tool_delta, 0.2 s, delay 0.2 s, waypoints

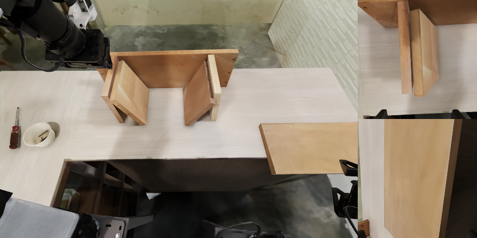R 443 487 80, 21 64 74, 8 74 -67, 92. L -200 290 309, 1 92 39, 100 1 -3, 59. Camera 578, -1 88 48, 100 1 0

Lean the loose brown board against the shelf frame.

R508524534513509504501 L501500500500499500501
